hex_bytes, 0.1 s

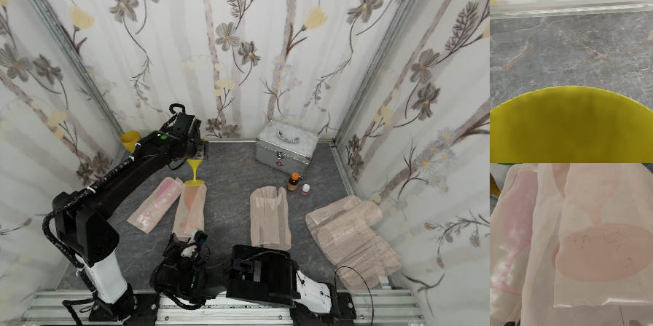R -223 738 248, -31 32 89, 71 70 -1, 64. L -184 565 519, 4 76 65, 100 0 -6, 78. Camera 797, 0 78 63, 100 0 0

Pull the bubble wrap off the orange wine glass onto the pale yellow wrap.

7F37FF8648008008005218487588C37F78D481A517
